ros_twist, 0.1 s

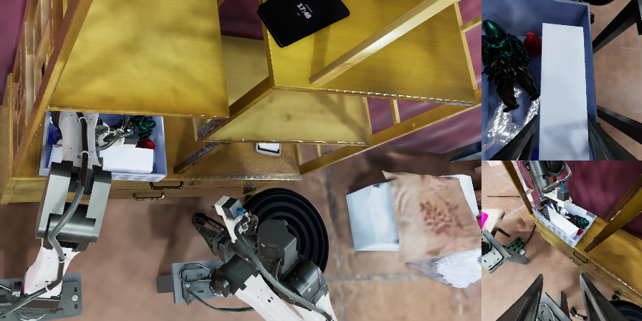R 132 -117 209, 61 48 -63, 62 -78 0, 50. L 313 75 61, -19 -50 -85, -98 9 16, 63. Camera 4 344 1217, 22 -47 -85, -11 -88 46

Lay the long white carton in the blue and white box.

right_twist: {linear: {x: 0.000, y: 0.000, z: 0.000}, angular: {x: 0.00, y: 0.00, z: 0.00}}
right_gripper: {position: 0.050}
left_twist: {linear: {x: 0.009, y: -0.003, z: 0.019}, angular: {x: 0.01, y: -0.02, z: 0.01}}
left_gripper: {position: 0.063}
